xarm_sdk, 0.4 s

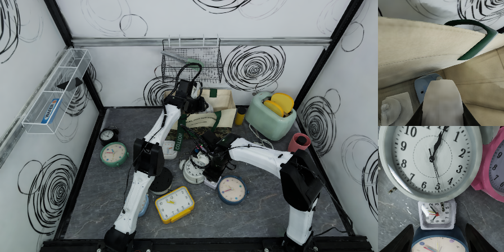R 283 -40 74, 8 10 -99, 84 -55 1, 68. L 595 -10 166, 50 -61 -61, -29 -79 54, 38. Camera -126 74 886, 64 -1 -77, -1 -100 0
right.set_servo_cartesian([283.1, -39.8, 73.5, 179.3, -7.5, 56.8])
right.set_gripper_position(620)
left.set_servo_cartesian([594.9, -9.6, 166.3, 138.6, -35.1, 6.4])
left.set_gripper_position(346)

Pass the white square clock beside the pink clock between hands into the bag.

right.set_servo_cartesian([282.4, -40.3, 70.0, 179.5, -7.0, 56.8])
right.set_gripper_position(619)
left.set_servo_cartesian([595.5, -15.7, 161.9, 142.1, -38.9, 2.0])
left.set_gripper_position(472)
